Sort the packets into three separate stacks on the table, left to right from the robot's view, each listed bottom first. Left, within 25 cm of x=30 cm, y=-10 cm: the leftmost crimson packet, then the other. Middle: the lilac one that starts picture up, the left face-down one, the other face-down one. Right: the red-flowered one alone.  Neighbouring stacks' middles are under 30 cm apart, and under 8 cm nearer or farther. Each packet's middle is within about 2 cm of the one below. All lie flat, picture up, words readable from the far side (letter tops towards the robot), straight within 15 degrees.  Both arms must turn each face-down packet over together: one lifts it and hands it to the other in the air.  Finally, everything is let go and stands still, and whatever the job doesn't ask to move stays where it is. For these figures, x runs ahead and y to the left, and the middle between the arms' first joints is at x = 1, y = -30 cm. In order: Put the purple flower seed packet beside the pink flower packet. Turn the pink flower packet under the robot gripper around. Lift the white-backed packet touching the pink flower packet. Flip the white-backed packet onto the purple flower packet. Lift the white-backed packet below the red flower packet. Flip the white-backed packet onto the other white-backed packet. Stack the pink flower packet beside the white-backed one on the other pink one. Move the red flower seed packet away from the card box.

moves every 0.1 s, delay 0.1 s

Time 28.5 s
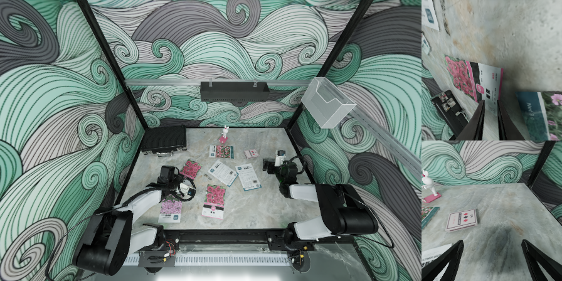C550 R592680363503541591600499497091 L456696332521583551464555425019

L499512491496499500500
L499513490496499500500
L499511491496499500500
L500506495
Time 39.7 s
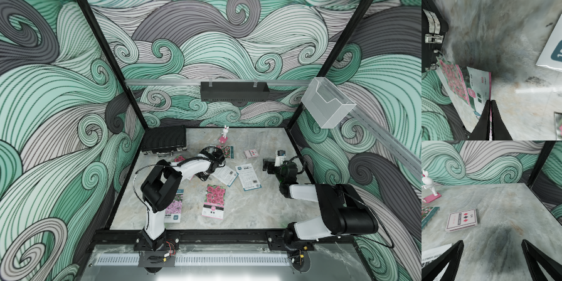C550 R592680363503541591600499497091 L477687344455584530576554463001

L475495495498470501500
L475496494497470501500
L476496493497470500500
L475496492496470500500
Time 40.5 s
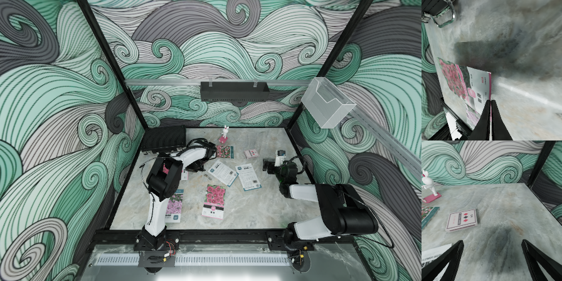C550 R592680363503541591600499497091 L466687348448585505585551513001

L471496490495471499500
L470496489495471499500
L470496488495472499500
L469495488495472498500
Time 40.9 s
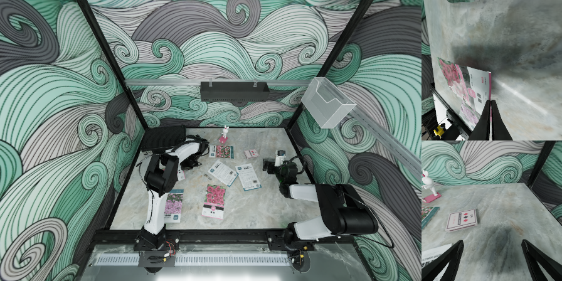C550 R592680363503541591600499497091 L458687349451587492580548537001

L469495488495472498500
L468495487495472498500
L468495486494472497500
L468496484494473497500
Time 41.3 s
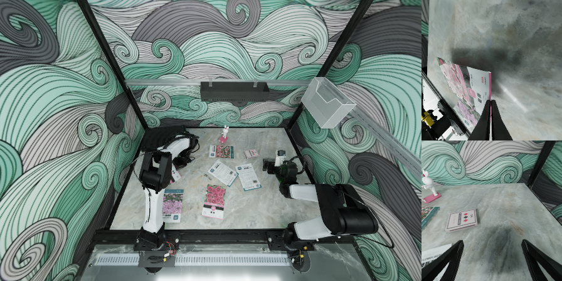C550 R592680363503541591600499497091 L448687350458589481568545558001

L468495483494473496500
L468495482494473496500
L468495481494473496500
L467494480494473495500
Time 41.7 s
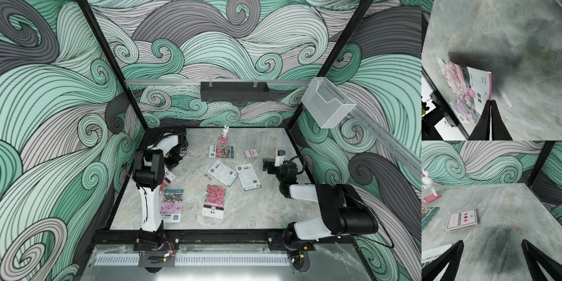C550 R592680363503541591600499497091 L437688349468590471551542575001

L468493480495473495500
L468493478495473495500
L468493477495473494500
L469492476495474494500
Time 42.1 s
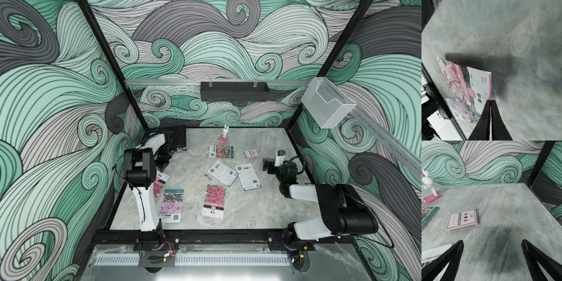C550 R592680363503541591600499497091 L425688347480592465529540587001

L472491475495475493500
L483491478495482494500
L488494480495485494500
L491495481495487495500
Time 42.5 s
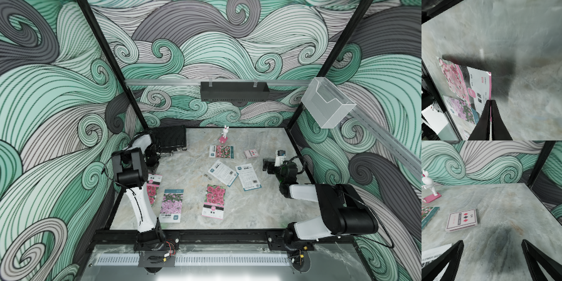C550 R592680363503541591600499497091 L414689343492592463509538592001

L494496482495490495500
L497500484495493495500
L500504485494495496500
L503506487495497496500
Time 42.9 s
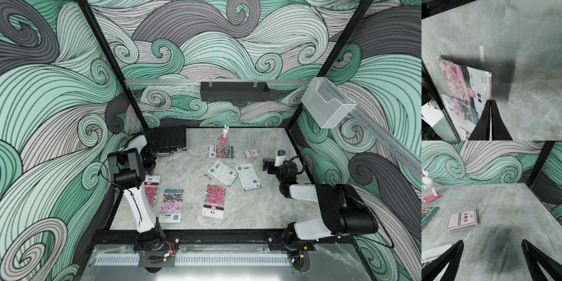C550 R592680363503541591600499497091 L411689342496593463502537593001

L503507488495498496500
L503506488495498496500
L502506489495498496500
L502508489495498496500
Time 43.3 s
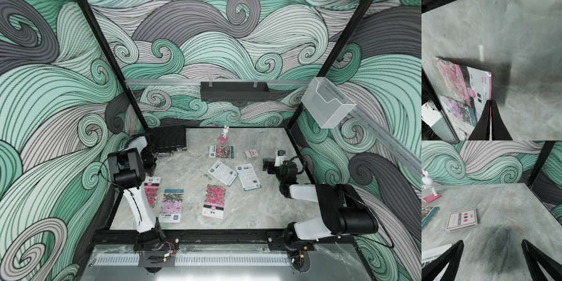C550 R592680363503541591600499497091 L411691342496593463502537593001

L502509488494498496500
L502507488494498496500
L502503488494498497500
L502500488494498497500
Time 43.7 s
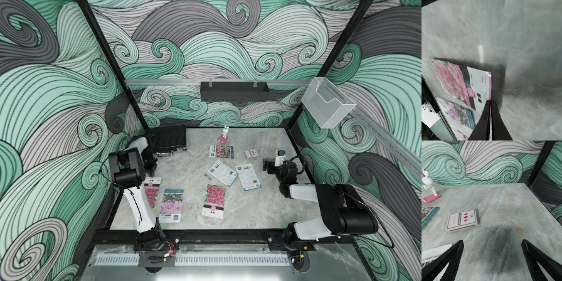C550 R592680363503541591600499497091 L411694342497593463502537593001

L502499488494498497500
L502499488494499497500
L502499488494499497500
L502499488494499497500
L502499489495499497500
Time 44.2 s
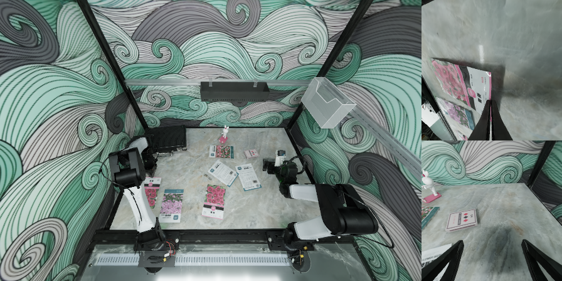C550 R592680363503541591600499497091 L411694341497592462501538592001

L502498492496499497500
L502498495
L501499497
hold
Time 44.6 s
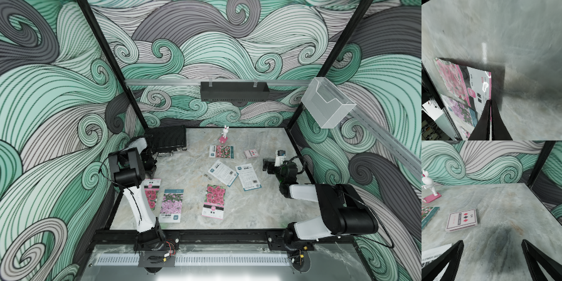C550 R592680363503541591600499497091 L411694339500591458501542591001

hold
hold
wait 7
L500500502501500501509
L500500502501500501509
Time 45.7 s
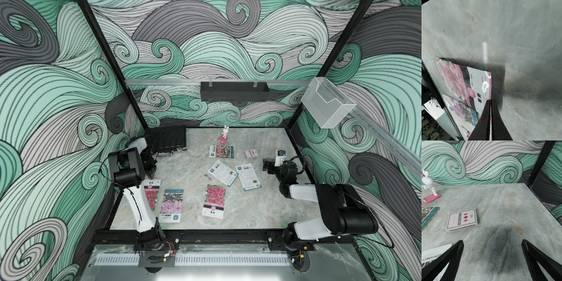C550 R592680363503541591600499497091 L411694338500591458501542591002

L500500502501500501507
hold
hold
hold
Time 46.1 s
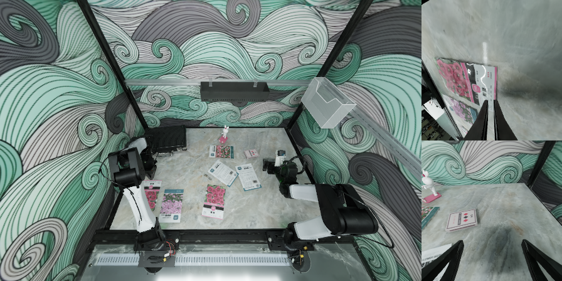C550 R592680363503541591600499497091 L411694338500591458501542591008

L501489508
L502479514502501500500
L515474514505503497500
L530476506507505494500
L541480498506506492500
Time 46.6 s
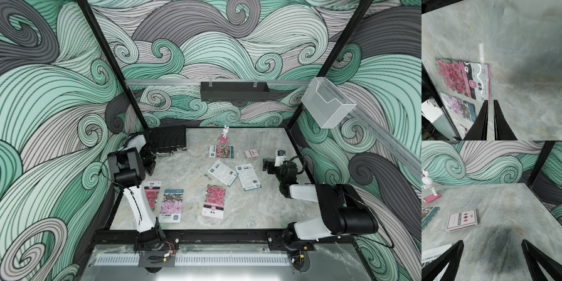C550 R592680363503541591600499497091 L411690343500593462502538593008

L547478497510507492500
L547479500514507492500
L547484499516507491500
L548489502518508491506
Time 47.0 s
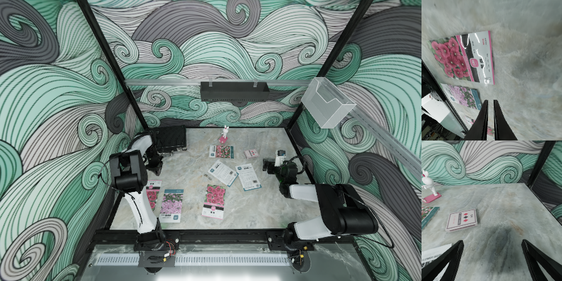C550 R592680363503541591600499497091 L425685340504595468511531594008

L549491505519508491506
L549492507519508491500
L549493508520507491500
L549494508520506492500
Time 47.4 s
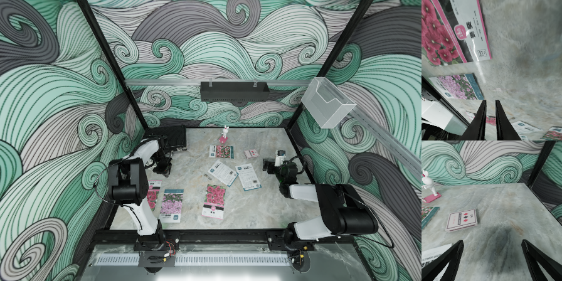C550 R592680363503541591600499497091 L440683338509598480523517596014

L548494507520506492500
L549494509521506492500
L549495509521506492500
L548495510521505492500
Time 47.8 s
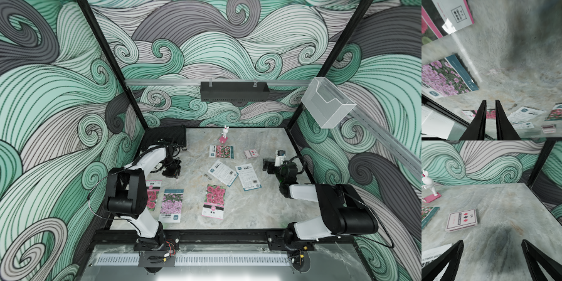C550 R592680363503541591600499497091 L454683337514599494533502595014

L549496510521505492505
L550496511522505492505
L550496511522505492500
L550496512522505492500
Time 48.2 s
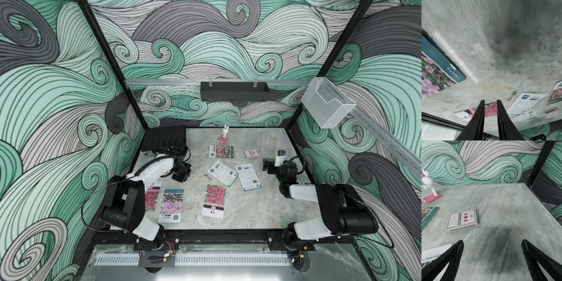C550 R592680363503541591600499497091 L469684335519598507541486590018

L550496513523505492500
L549496514523505493500
L549497514524504493500
L548496516524504493500
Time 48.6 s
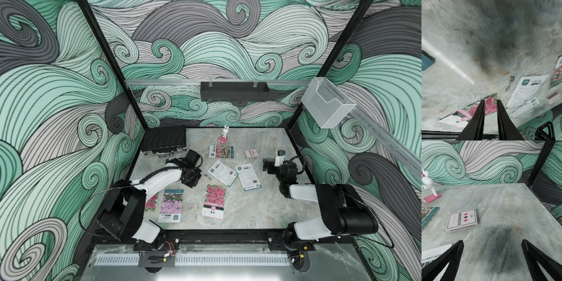C550 R592680363503541591600499497091 L484686332525595518548472583018

L544494516523503493500
L536491517520501494500
L531492517518500494500
L526494514515500495500
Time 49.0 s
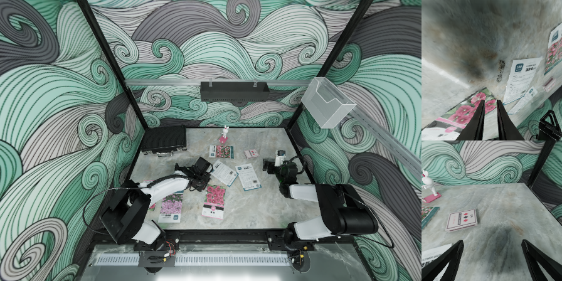C550 R592680363503541591600499497091 L495687332529590531552458574018

L523498511513500496500
L520498510511500496500
L517497510510500496500
L516496509510500496500
